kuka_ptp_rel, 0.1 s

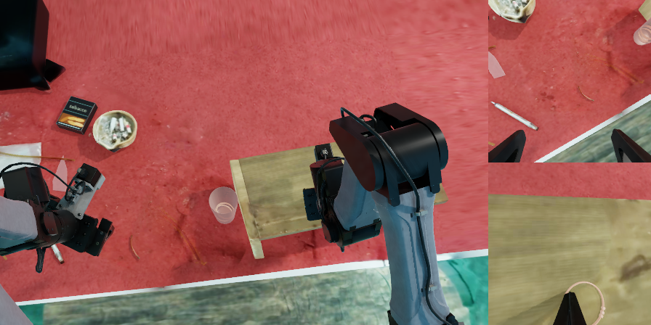R joints 12 139 33 49 14 4, 339 -213 136, 57 -12 -81, 1 -99 15, 0. L joints 12 114 34 8 17 39, 303 271 197, 34 -22 -91, -50 -86 2, 88. Camera -1 0 1099, 40 -4 -91, -10 -99 0

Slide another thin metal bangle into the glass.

R: PTP_REL {A1 2.23, A2 0.31, A3 0.68, A4 0.57, A5 0.21, A6 0.05}
L: GRIP(88.0)
